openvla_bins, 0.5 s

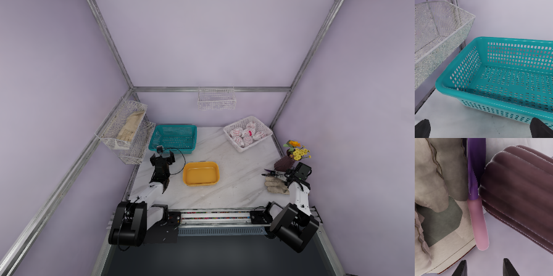R 533 248 829, 44 14 89, 21 -98 5, 35. L -298 103 856, -33 -56 76, 95 -19 26, 96. Camera 891, 0 -64 -77

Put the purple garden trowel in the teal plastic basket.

134 131 130 123 132 122 90 128 128 128 128 128 128 255
